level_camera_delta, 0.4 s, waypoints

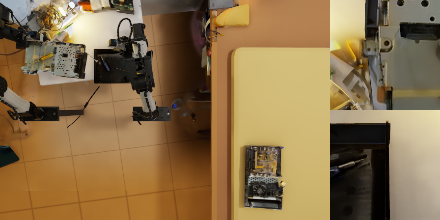R -254 1266 324, -84 54 -1, 0 2 100, 3. L -603 1149 324, 52 85 -9, -7 -7 -100, 7. Camera 1300, 1 100 0, 100 -1 0

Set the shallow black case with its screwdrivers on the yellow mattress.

R500500500501499500497 L502502500499501498493
